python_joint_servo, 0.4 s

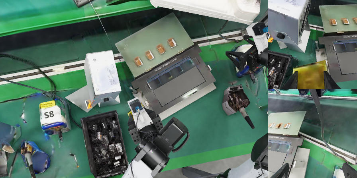R joints -32 112 94 -46 -51 -43, 454 -353 201, 65 52 -56, 49 -85 -21, 95. L joints -54 89 70 -48 -42 -60, 296 20 190, 71 17 -68, 25 -97 2, 44. Camera 186 55 1177, 19 -4 -98, -19 -98 0
right.servo_j([-0.551, 1.954, 1.649, -0.804, -0.890, -0.742])
right.gripper.move(0.095)
left.servo_j([-0.939, 1.557, 1.224, -0.846, -0.739, -1.050])
left.gripper.move(0.044)

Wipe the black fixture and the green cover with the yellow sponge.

right.servo_j([-0.554, 1.965, 1.674, -0.796, -0.956, -0.764])
left.servo_j([-0.971, 1.739, 1.411, -0.863, -0.789, -1.106])
left.gripper.move(0.040)
